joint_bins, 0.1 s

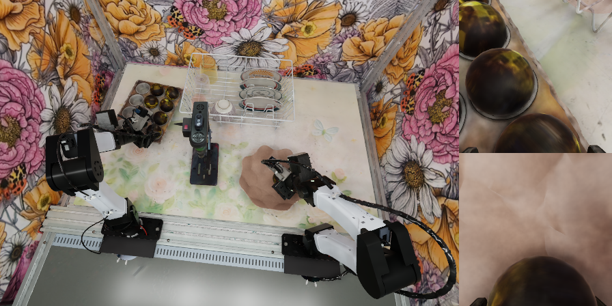R joints 24 65 24 -22 -3 -29, 222 -201 30, 41 23 -88, 76 -62 20, 65. L joints 20 96 38 6 42 40, 370 325 55, 67 -46 -59, -57 -82 -1, 69. Camera -133 -23 895, 46 3 -89, 10 -99 2

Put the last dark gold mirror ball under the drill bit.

128 128 128 129 128 128 164 128 128 128 129 128 128 187
